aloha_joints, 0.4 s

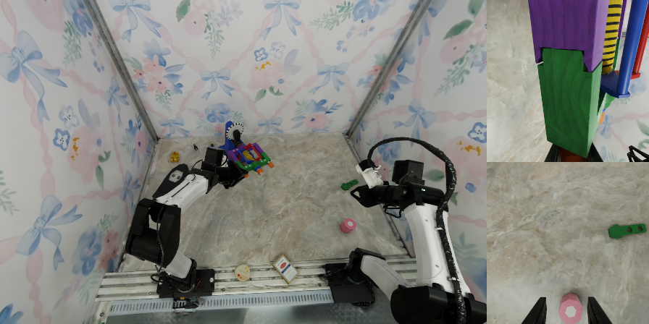R joints -20 54 57 -64 -19 -29, 228 -327 215, 55 14 -82, 25 -97 0, 33. L joints -19 89 57 -12 32 -63, 360 84 165, 39 -71 -58, 30 -50 81, 18. Camera -123 113 859, 62 -3 -78, -5 -100 1
[-0.329, 1.562, 1.001, -0.210, 0.560, -1.100, 0.20, -0.342, 0.936, 1.000, -1.112, -0.324, -0.506, 0.35]

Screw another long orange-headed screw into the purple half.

[-0.316, 1.524, 0.901, -0.065, 0.596, -1.122, 0.16, -0.342, 0.936, 1.000, -1.112, -0.324, -0.506, 0.36]
